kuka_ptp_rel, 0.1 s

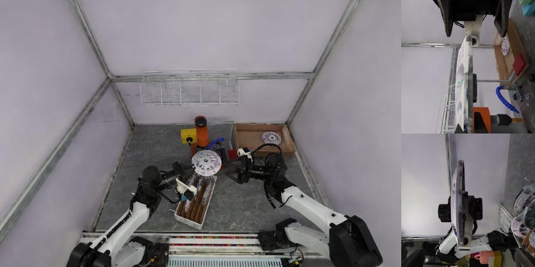R joints 15 62 28 33 -60 90, 244 -86 254, 25 97 0, -1 0 -100, 87. L joints -24 64 31 33 43 90, 262 58 264, 38 -93 -1, -2 1 -100, 6. Camera -93 58 882, 66 -5 -75, -10 -99 -2

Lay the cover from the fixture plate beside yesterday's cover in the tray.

R: PTP_REL {A1 1.90, A2 1.65, A3 1.39, A4 0.19, A5 1.75, A6 -0.07}
R: GRIP(82.4)
L: GRIP(0.0)
